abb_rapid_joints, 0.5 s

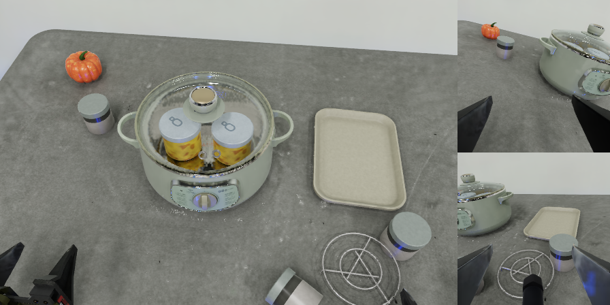R joints 2 1 1 -10 -18 3, 229 -241 140, 92 34 -20, 33 -94 -12, 89. L joints -1 1 0 -11 7 -14, 237 277 121, 96 -13 -25, -6 -96 27, 89. Camera 73 6 605, 60 6 -80, 9 -100 0
T_ROB_R: MoveAbsJ [2.1,1.2,1.4,-10.1,-18.4,3.0], vmax, fine, tool0;
T_ROB_R: g_MoveTo 88.6;
T_ROB_L: MoveAbsJ [-0.5,1.3,-0.4,-10.9,7.3,-13.7], vmax, fine, tool0;
T_ROB_L: g_MoveTo 88.6;

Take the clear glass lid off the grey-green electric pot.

T_ROB_L: MoveAbsJ [-9.5,28.6,10.7,0.5,1.0,-12.5], vmax, fine, tool0;
T_ROB_L: g_MoveTo 70.4;
